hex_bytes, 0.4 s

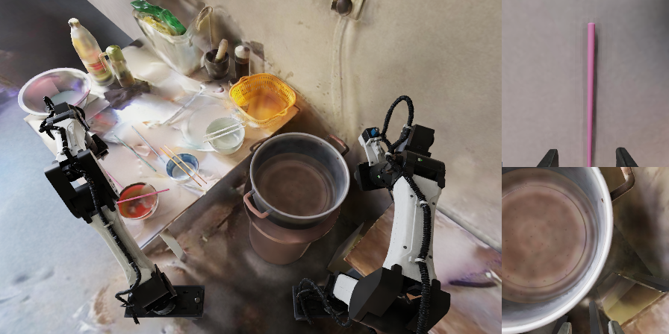R 310 658 378, -10 87 49, 98 0 20, 24. L -509 822 514, -17 98 13, 65 2 76, 38. Camera 877, 2 86 52, 100 -2 0

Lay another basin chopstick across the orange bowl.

800800800800800800BB37677F48147E97FF7F298C
